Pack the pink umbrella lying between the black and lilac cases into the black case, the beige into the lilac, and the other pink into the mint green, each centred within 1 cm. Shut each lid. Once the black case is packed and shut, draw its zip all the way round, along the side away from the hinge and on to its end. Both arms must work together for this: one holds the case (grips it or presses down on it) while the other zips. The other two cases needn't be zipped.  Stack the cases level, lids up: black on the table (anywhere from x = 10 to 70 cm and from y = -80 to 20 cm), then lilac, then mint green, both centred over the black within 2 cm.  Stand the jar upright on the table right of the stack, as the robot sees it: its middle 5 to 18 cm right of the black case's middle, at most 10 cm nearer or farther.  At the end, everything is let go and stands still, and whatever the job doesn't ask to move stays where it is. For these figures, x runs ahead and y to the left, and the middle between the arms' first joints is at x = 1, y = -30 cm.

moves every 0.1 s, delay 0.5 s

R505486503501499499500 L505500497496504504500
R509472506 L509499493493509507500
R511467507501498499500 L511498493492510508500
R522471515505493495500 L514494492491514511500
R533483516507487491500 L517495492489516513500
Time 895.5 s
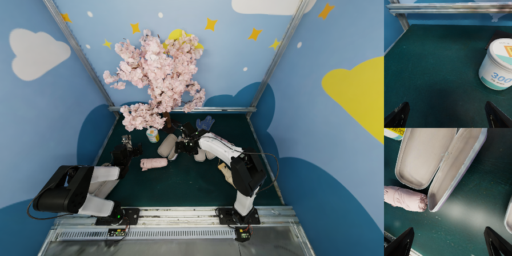C551 R488675341459590515591539515091 L407681358486543589599504513092

R530491511505487491500 L514497493490513511500
R533496513506486490500 L514498492490513510500
R534498516506485490500 L514500490489513510500
R536499520507485489500 L514499490490513511500
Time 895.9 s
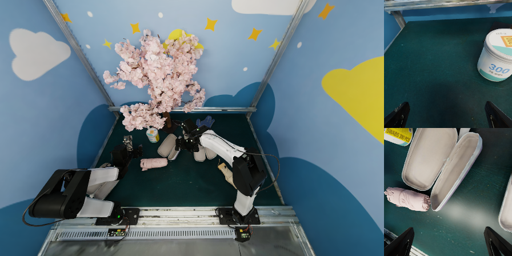C551 R490669344460590516591538516091 L408682356489548587599510507092

R539500523507483488500 L516496490490515511500
R539501522506481487500 L516496489489516512500
R533501517504482489500 L514496490490515510500
R534501517503481489500 L514496489491516510500
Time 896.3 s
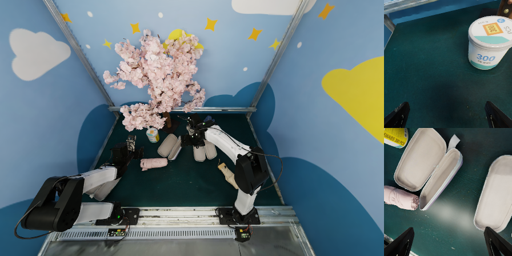C551 R499666349464592518591530528091 L412681354494556583598520494092

R535500517503481488500 L514497489491517510500
R533500517502482489500 L513497489491516509500
R536501517502482488500 L514495490492517509500
R538502517502480488500 L515494489491518509500
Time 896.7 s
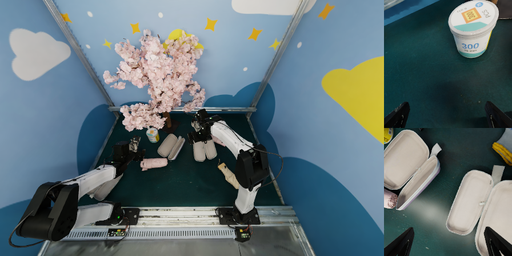C551 R511666357471593521589519541091 L416681351499563577594528478092

R534502514501482489500 L514494490492517508500
R535502515500482490500 L514494490492517508500
R536501516499481490500 L514495488492517508500
R536501517498481490500 L514495488492516508500
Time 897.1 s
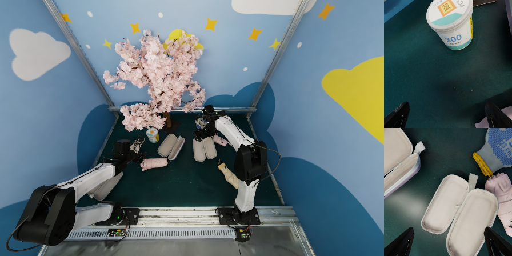C551 R521666364477595521583508555091 L419681348503570571586534463092

R539503516497481489500 L515495488491517508500
R540503515496480489500 L514496488491518509500
R536504511496481490500 L513497488491517508500
R524504502496486493500 L514500485489519509500
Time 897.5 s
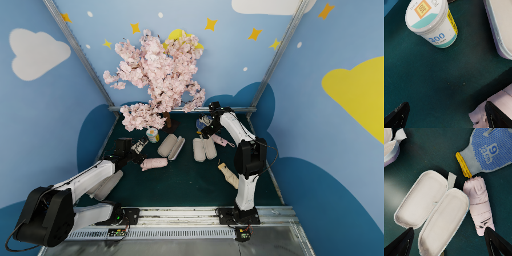C551 R532667371483596521574499567091 L422680346508576564577536447092

R512503493495491495500 L517501482487521509500
R503502490495494497500 L519500481487524509500
R501501493496496499500 L520499479487525509500
R500502494496497499500 L514501482489519506500
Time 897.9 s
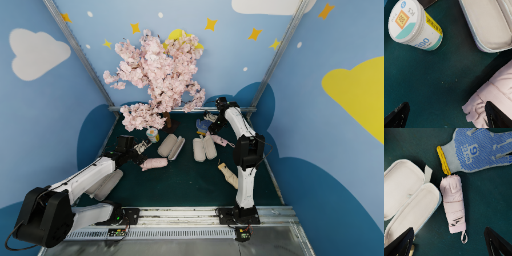C551 R543667381488597521562491578091 L426678344511581557565538434092

R500502495497498499500 L512501482489518506500
R500502495497499500500 L511501483490517505500
R500502496 L512499484490517505500
R500501498 L510499487492513503500
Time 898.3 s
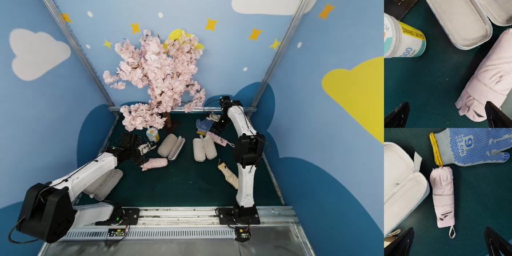C551 R549667382492598519556489582091 L431678341513587547547537419092

L508499488493511502500
L508500488493511502500
L509499488492512503500
L511498488492513503500
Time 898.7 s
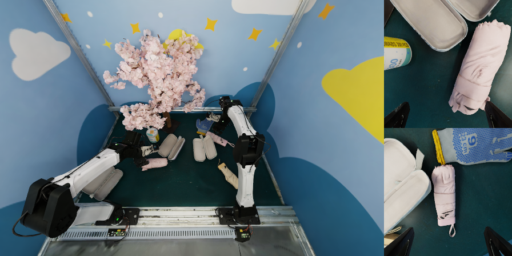C551 R549667381492598517554490583091 L435678337514592537530532410092

L509498488493512502500
L506499489494508501500
L504499491495505501500
L503499493496504500500
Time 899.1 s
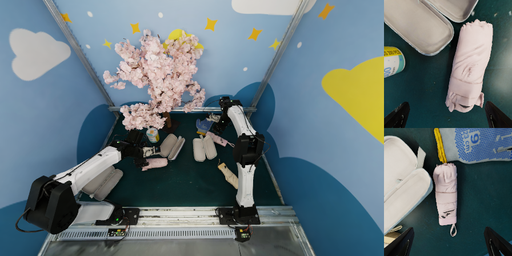C551 R549668380492598516554491584091 L436678335515594531520528406092

L503499494497503500500
L503499495497502500500
L503499495497502499500
L503499496
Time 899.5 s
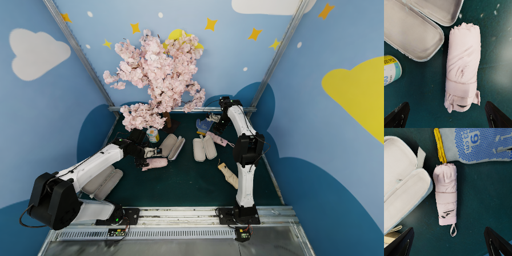C551 R549667380492598516554491584091 L438677334515595526511525404092

L502499497
L501500498
hold
hold
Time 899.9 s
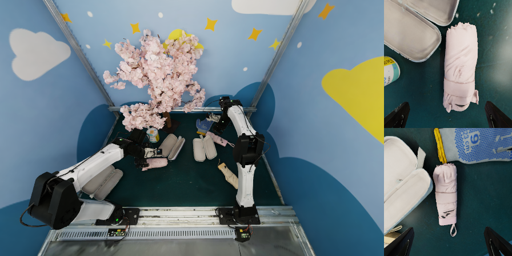C551 R549667380492598516554491584091 L439677333515596525509524403092

hold
hold
R504508498503499506500 L505509499505500501500
R509515496506498513500 L510518497509501502500
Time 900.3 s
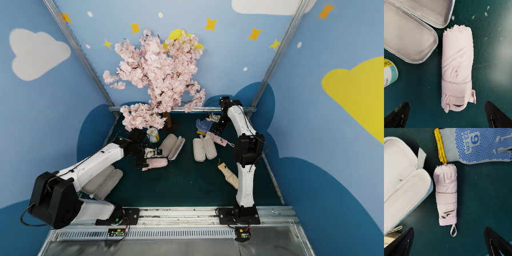C551 R549667380492598516554491584091 L439677332516596523508522403092

R512520494510496518500 L509529498504500504495
R516510501517496521500 L503531503499497505495
R512500510524495521500 L499526512497495505490
R507498513527493521500 L498527510495495505490
R503498512526492519500 L498518510497496504490
R503498511524493517500 L498512510499496503494
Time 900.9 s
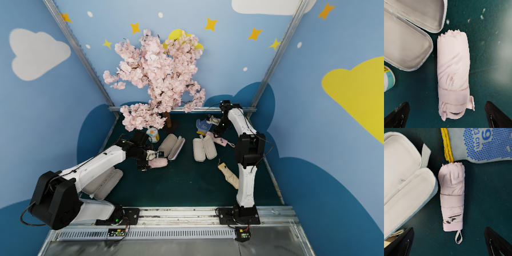C551 R550675377485598512554498584091 L442681330516596523504523403092

R502495511522493514500 L498509508499497503500
R500489511518494510500 L497506506500497502500
R500486509517495507500 L496505505500497502500
R500487506515496506500 L496504504500497502500
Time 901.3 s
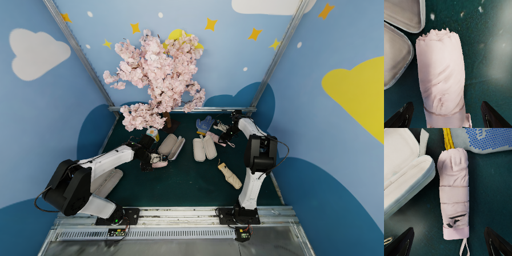C551 R556683374466591523555499584091 L443691330511598516503515401081

R501492501513496506500 L496505504500497502500
R503492501512497506500 L497505504500497502500
R504492502513497506500 L497505504500497502500
R503493501512497506500 L497505504500497502500
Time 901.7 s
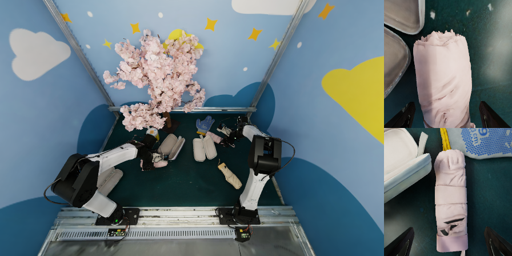C551 R558687375453582534552495585091 L444694331510599513504513401078

R502491501510497504500 L496503504500497502500
R500489501508498502500 L496502504501497502500
R499489501507498501500 L496501503501497502500
R498490499505498501500 L496501503501497502495
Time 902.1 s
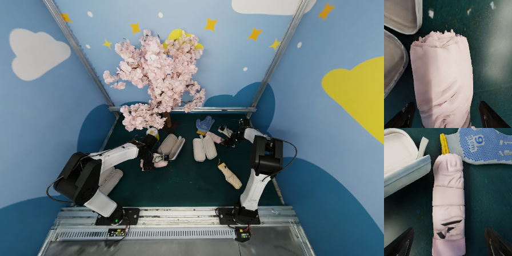C551 R559688375448576539551491586091 L444696331509599512504511401078

R499491498504499501500 L495501503501497502495
R499491498504499501500 L496501502501498502490
R500491499503499501500 L497500502501499501490
R500492500 L499500501501500501490
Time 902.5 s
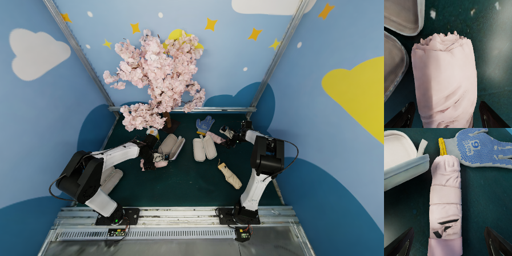C551 R560689376445572543550488586091 L444696332509599511504511401078

R501495501 L499500500500500500490
R500498500 L500500500500500500490
L499500500500500500490
L500500499500500500490
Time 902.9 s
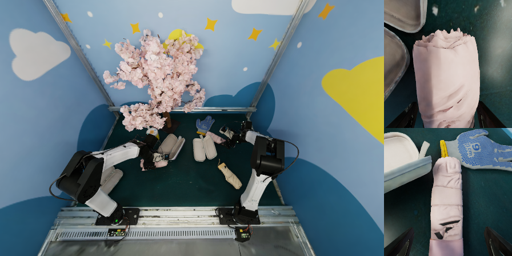C551 R559688375444570543549486586091 L443696333508599512505512401070

L500500499500500500490
L500500499500500500490
L500500499500500500490
L500500499500500500495
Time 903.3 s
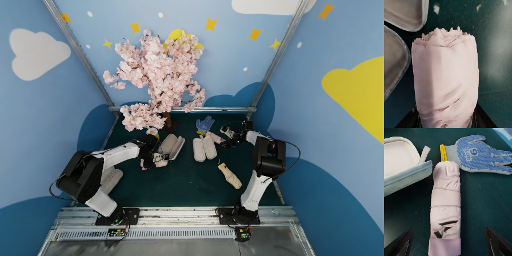C551 R559686376443569544549485586091 L443696333507599512506512401057

L500500499500500500495
L499500500500500500495
L499501499500500500505
L500500499
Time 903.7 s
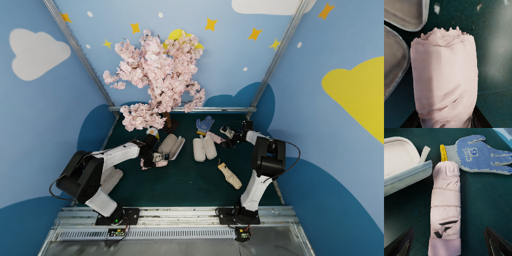C551 R559686376443569544549485586091 L443696333507599512506512401051

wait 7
R497499503495502495500 L500487500
R493498507490503490500 L500474500
R491502510488503489495 L494464497500497500500
R487510511487503490495 L490455497501495499500
R490528505485504494491 L481458492502488499500
R492542502483504497493 L470465486501482499500
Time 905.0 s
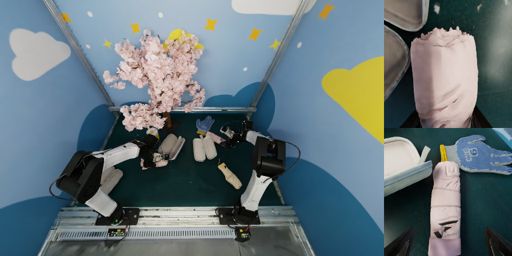C551 R559686375443569544549485586091 L443697333507599513506512401051

R496540500486504498500 L473477487500484500500
R496533501489503499500 L470484482499483500500
R495526504492502499500 L469486479498483500500
R495523506493502499500 L470487481499484500500
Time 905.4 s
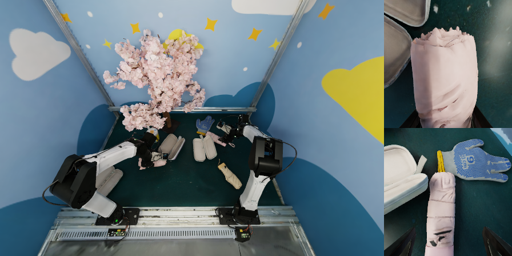C551 R555682380449575541547484587085 L441689331507599512508511401051

R495525505493502499500 L469483481500482500500
R494527503492502499500 L468483480500480500500
R496524502493501499500 L474487484500484500500
R496524503494501499500 L472486482500483500500
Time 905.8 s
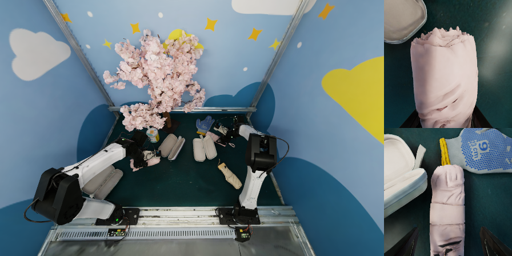C551 R552689380450580534549494587080 L433682327505599514525512404051

R496524503494501499500 L470486481499482500500
R497522503494501499500 L474488484499484500500
R498520502495501499500 L472486482499484500500
R499517500496501499500 L471486479499483500500
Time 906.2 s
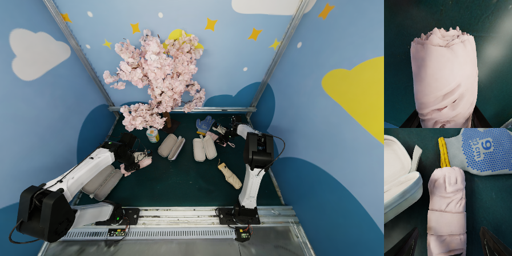C551 R550692381450580532550497587080 L422678321502599515543512410051

R500516500496501499500 L476488483500485500500
R500516500496501498495 L475487481500485500500
R500516500496501498495 L472487479499484499500
R500514500496501499490 L474488482499485499500
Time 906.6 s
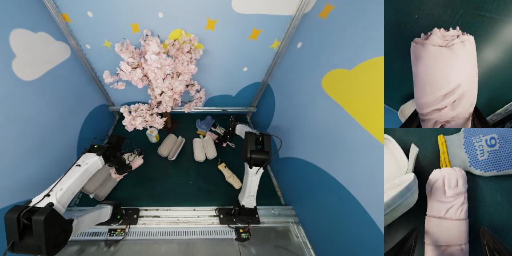C551 R549695382449581530549499587080 L413674316499599515558513420051

R500509500498501499490 L475486482500486499500
R501503500499501499490 L477484485500489499500
R501499500500500499490 L476482486501488500500
R500499500500500500490 L483483492502493500500
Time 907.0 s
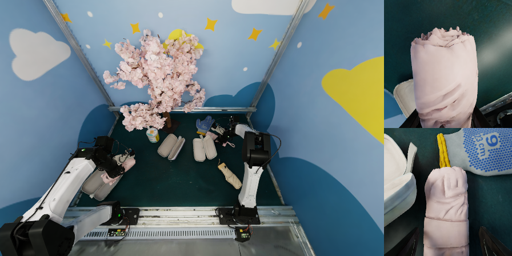C551 R549696382449581529550500587076 L404671311496599515571513431051

R500499500501500500490 L487484495503496500500
R500499501501500500490 L488485496503496500500
R501498502501500500490 L488485497503496500500
R501498502501500500490 L490485499504497500500
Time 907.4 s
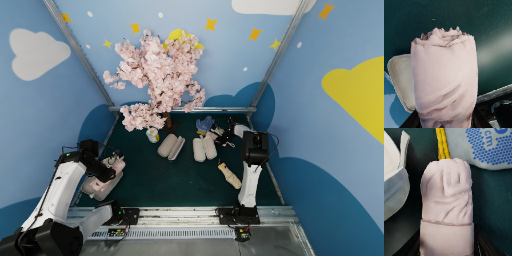C551 R549699382451583527551502586061 L395669304494599511584511447051

R501499501501500500490 L492486499504497500500
R500498501501500500490 L493487500504498500500
R500498501501500500495 L493487500503498500500
R500499501501500500495 L493487501504498500500
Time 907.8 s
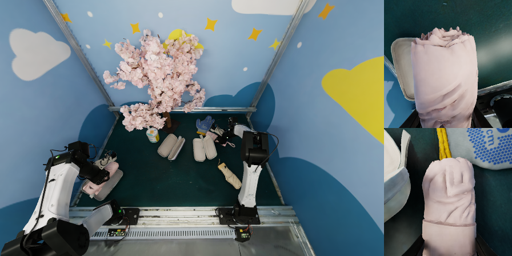C551 R549699382451583527551502586048 L390667300493599510588511455051

R500499501501500500495 L493487501504498500500
R500499501501500500505 L496489503503500500500
L498489504503501500500
L499490505503502500500
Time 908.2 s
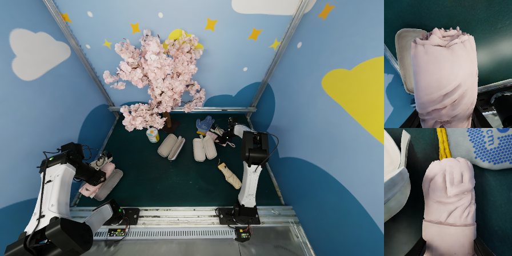C551 R549699382451583527551502586045 L387666298492599509591511459051

L499490505503502500500
L499491505503501500500
L499491505503501500500
L499493505503501500500
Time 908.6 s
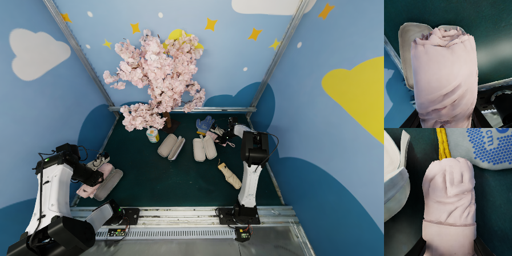C551 R549699382451583527551502586045 L385665297492599509592511463051

L500496503
hold
hold
hold
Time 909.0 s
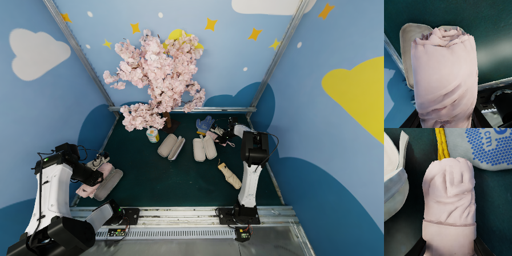C551 R549699382451583528551501586045 L385664298492599510592512462051

hold
R500491499 L488509506504501504500
R500482499 L477518511508501507500
R500474499 L469527515510502510500
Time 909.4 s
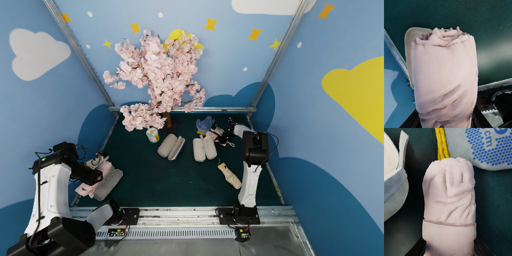C551 R549699382451583528551501586045 L385662299492599512592512462051

R500474500 L476522514509503508500
R500465502 L473519519510504510500
R499456505503500500500 L469520522512504512500
R499451506504500500500 L467524521512504513500
R499443506504501500500 L471525519509503510500
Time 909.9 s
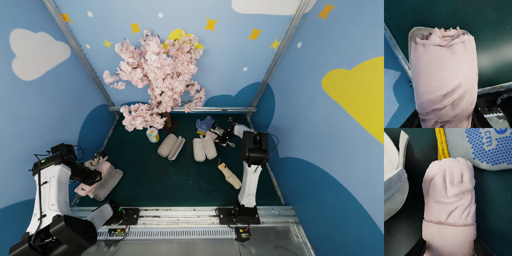C551 R549699382451583527551502586045 L382665299490598514592515463051

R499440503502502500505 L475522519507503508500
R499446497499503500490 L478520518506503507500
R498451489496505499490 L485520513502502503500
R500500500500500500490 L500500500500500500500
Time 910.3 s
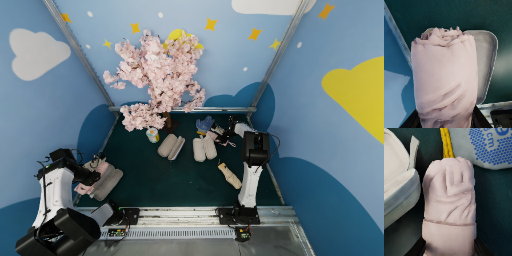C551 R549695380451584525551504586047 L375672302483596522589525463051

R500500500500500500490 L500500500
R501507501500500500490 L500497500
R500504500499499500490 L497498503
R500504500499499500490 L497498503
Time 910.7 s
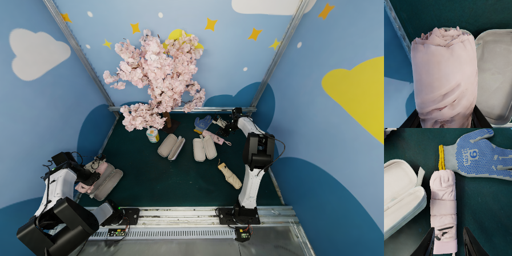C551 R549678384452582530552499585034 L368680306479594526587530462051

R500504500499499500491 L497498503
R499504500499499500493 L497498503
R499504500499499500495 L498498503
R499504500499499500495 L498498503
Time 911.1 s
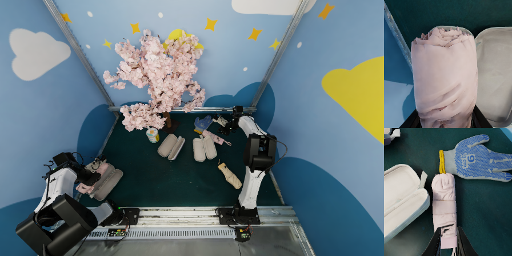C551 R549675383452582532553498585019 L369681305480595525588528461051

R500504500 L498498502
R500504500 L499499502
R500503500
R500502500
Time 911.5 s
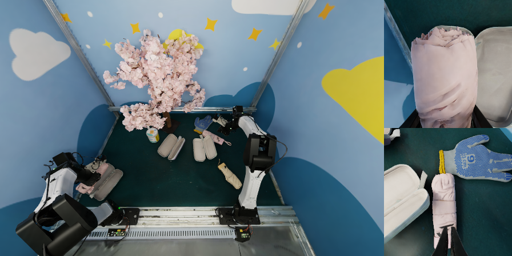C551 R549675383452582532553498585003 L368681305480595525588528461051

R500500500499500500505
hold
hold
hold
